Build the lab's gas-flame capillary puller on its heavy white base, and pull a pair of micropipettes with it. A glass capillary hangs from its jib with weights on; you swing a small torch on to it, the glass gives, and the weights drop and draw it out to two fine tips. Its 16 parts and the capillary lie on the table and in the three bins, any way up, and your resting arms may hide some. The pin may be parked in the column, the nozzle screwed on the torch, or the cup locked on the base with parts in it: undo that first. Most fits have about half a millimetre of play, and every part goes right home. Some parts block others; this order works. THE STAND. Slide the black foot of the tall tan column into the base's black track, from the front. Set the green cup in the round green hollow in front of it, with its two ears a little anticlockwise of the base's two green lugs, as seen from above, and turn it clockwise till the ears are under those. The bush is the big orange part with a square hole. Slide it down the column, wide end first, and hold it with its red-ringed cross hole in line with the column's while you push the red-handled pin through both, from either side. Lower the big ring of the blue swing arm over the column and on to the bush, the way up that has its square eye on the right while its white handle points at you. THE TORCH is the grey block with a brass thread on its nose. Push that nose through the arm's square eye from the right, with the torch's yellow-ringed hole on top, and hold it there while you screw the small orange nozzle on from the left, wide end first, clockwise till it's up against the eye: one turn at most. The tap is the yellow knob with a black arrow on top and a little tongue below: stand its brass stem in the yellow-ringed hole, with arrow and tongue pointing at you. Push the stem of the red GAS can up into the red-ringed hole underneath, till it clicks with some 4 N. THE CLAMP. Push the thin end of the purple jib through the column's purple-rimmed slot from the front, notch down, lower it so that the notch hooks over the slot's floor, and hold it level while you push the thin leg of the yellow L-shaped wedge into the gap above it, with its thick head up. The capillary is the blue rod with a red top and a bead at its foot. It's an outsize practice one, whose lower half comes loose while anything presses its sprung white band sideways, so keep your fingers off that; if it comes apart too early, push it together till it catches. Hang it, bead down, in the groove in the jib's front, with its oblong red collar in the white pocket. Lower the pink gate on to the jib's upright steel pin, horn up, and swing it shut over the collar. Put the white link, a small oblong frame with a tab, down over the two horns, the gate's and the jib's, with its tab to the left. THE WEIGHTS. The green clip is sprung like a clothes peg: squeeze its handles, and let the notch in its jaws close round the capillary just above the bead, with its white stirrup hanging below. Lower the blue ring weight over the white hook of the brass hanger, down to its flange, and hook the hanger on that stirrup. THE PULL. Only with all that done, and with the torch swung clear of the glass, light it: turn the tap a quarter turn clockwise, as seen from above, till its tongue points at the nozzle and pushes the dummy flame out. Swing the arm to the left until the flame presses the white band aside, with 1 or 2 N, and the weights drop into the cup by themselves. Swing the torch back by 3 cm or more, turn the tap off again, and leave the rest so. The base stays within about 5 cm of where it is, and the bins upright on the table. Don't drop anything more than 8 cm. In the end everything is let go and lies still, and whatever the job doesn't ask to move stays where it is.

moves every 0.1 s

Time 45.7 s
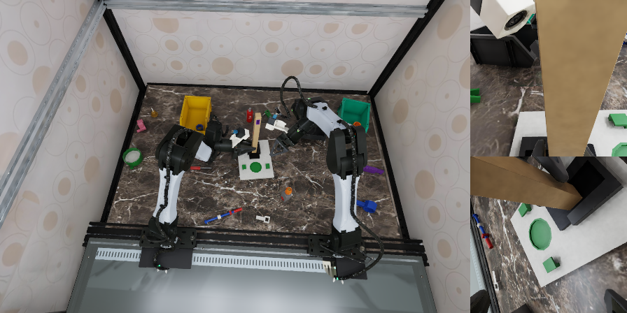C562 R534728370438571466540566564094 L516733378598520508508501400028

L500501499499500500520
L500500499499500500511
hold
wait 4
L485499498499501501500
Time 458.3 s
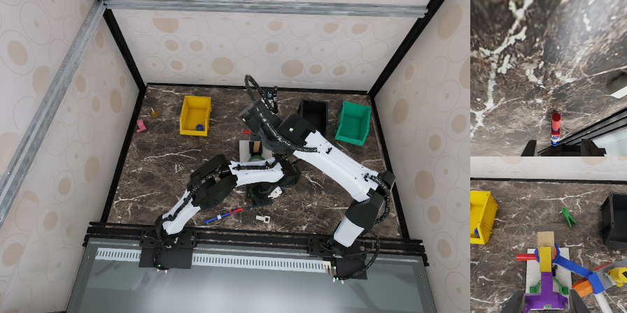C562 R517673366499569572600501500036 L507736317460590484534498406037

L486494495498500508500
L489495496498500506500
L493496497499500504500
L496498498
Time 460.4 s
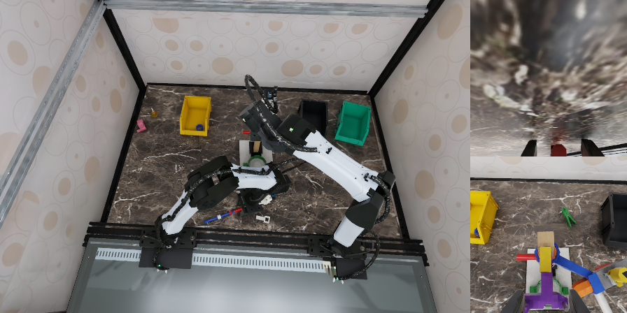C562 R517673366499569572600501500036 L499746314457589484534499406037

L501497501500500495500
L501497501500500495500
L502497501500500495500
L502497501500500495500
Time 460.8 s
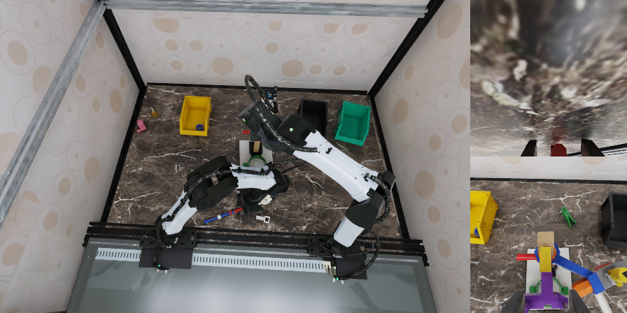C562 R517673366499569572600501500036 L499746314458589484534499406037

L502497501500500496500
L503497501499499497500
L502498500
hold
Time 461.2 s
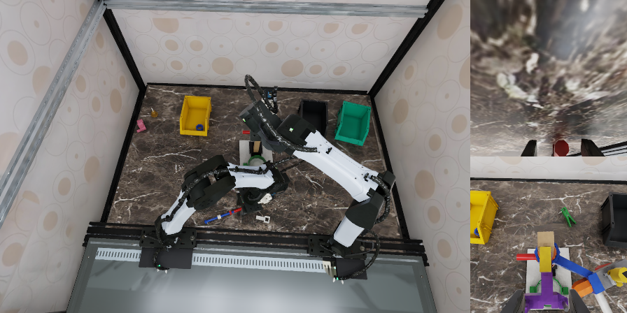C562 R517673366499569572600501500036 L500745314460590484534498406037

hold
L500499500500500500463
L500499500500500500463
L500499500500500500484
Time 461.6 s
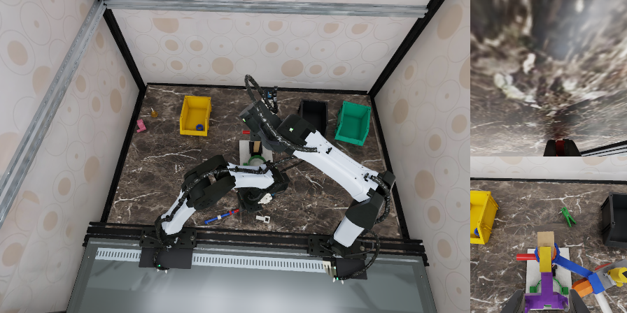C562 R517673366499569572600501500036 L500745314461590483534497406009

L500499500501500500492
L500499500501500500492
L500500500500500500492
hold
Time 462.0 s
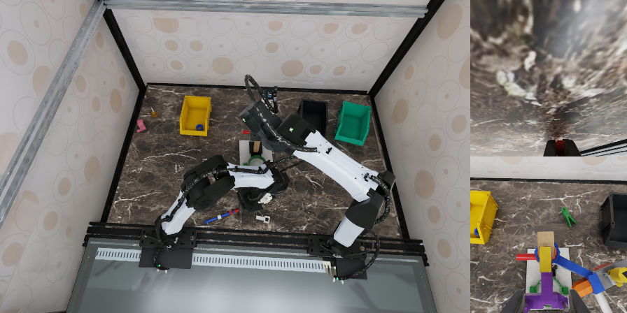C562 R517673366499569572600501500036 L500745314461591483534497406009

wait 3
R505498501501494498500
R509497502502489496500
R513493502504484494500
R514481502506481496500
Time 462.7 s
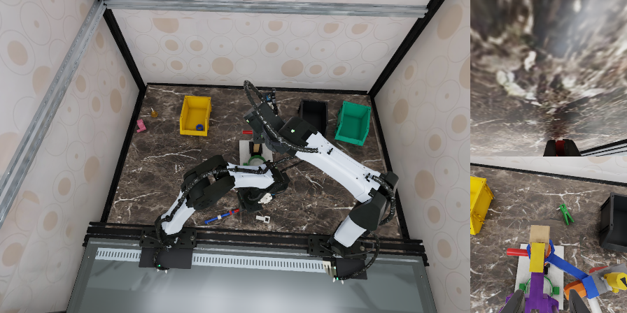C562 R520677366497571570599494510036 L500745314461591483534497406009

R519476500508478496500
R523478499509476495500
R525483498510475492500 L497487498499500501492
R522484499512474492500 L494473496498500503492
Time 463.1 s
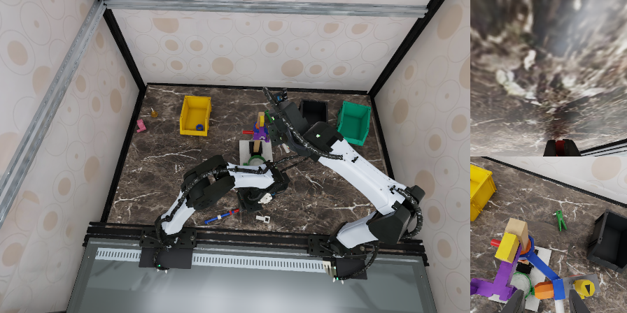C562 R531675366488568572595486529036 L499744314460590483534497406009

R515484499513474492500 L496458499497500498492
R512485499513475492500 L500448503498500491492
R504484500512480495500 L502455504498500490492
R503484500513480494500 L499468506498500489492
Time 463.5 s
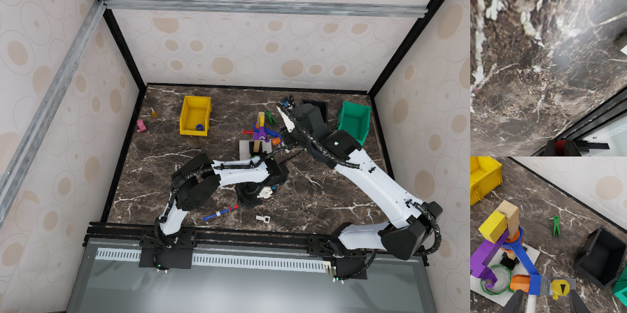C562 R537675365480564574585474546036 L499732315468593482535494406009

R504486499515479494500 L498482506497500489492
R507487498517478492500 L497489507497500487492
R506486496518478492500 L498490508497500485492
R502483497520478492500 L499486511498500480492
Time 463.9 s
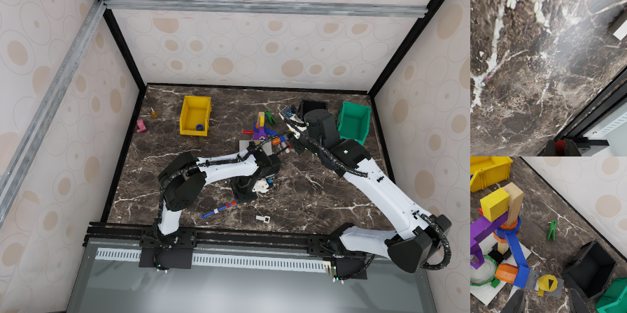C562 R541677364473559576572461557036 L497727318479595478535487407009

R500484497521478491500 L499481515498500476492
R498486497522479491500 L499477518499500473492
R497486496523479490500 L502474520500500472492
R495486496523480490500 L507473520501502471492
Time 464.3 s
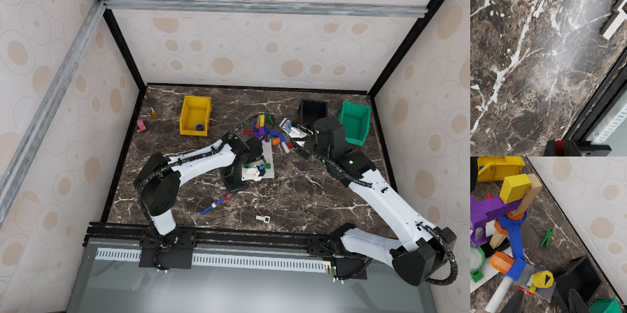C562 R543679362465552578555444562036 L494720324503597477535478409009

R494485496524481490500 L510473520502503471492
R492485496525482490500 L513472521504504471492
R492486495526483490500 L516470521505504470492
R491485494526484490500 L520468522507505470492
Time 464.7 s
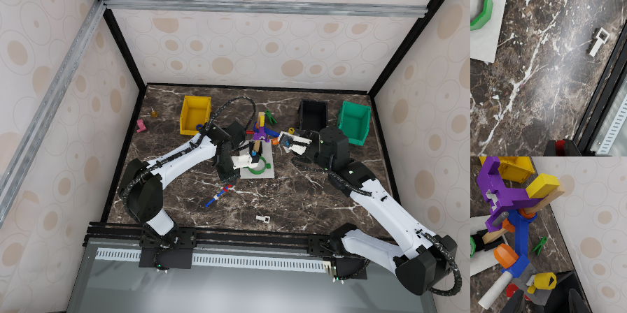C562 R542682360458544579536428559036 L494711330527594479530471409009

R490485493527484490500 L524466524508505469492
R489484493527485490500 L527464525510505469492
R489486492528486490500 L530461527512505469492
R489485492528487490500 L534457529514505468492
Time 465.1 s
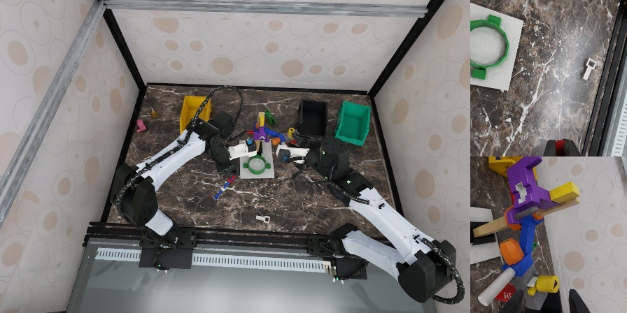C562 R542685358453535581518414548036 L498704336548586484522470407009

R487485490529487490500 L537454530516505468492
R486484489529488490500 L539450531519506468492
R487485489529489490500 L540446531521506468492
R488491488525490492500 L542443528523506468492
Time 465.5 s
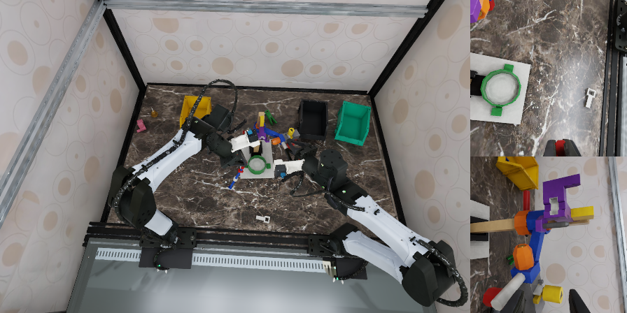C562 R538689355448526581500405531036 L505697342566574490514475404009

R490496488521491493500 L542441527524506468492
R492491492516494497500 L533450521520505474492
R494484496512496500500 L531454516519506476492
R496478499510497503500 L528457512518506478492
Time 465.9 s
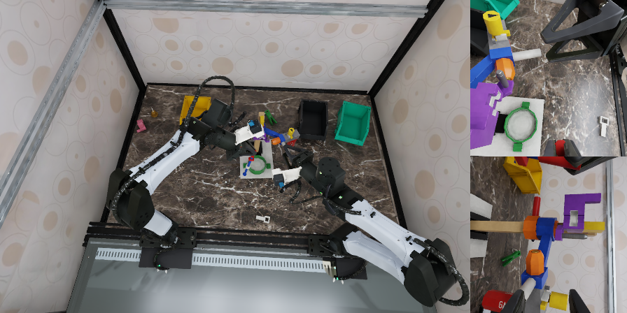C562 R537692352445522580491403521036 L512688347579561498507488401009

R497480499508498503500 L526461509517505480492
R497482498506498503500 L522466512515505483492
R497484498505498503500 L518469515513505485492
R497486498505498503500 L515473517511504487492
